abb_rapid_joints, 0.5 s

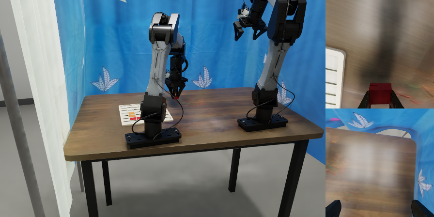R joints -13 76 97 -84 -5 -12, 268 -278 318, 46 -2 -89, 0 -100 2, 92. L joints -30 118 86 -59 0 -44, 324 40 43, -3 1 -100, 24 -97 -1, 25. Camera -798 414 482, 89 -24 -39, -27 -96 0
T_ROB_R: MoveAbsJ [-13.1,75.9,97.2,-84.2,-5.0,-12.2], vmax, fine, tool0;
T_ROB_R: g_MoveTo 92.2;
T_ROB_L: MoveAbsJ [-30.2,117.7,85.5,-59.3,0.3,-44.1], vmax, fine, tool0;
T_ROB_L: g_MoveTo 24.6;

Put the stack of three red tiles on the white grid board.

T_ROB_L: MoveAbsJ [-7.1,102.1,69.7,-59.3,-0.4,-7.3], vmax, fine, tool0;
T_ROB_L: g_MoveTo 14.5;
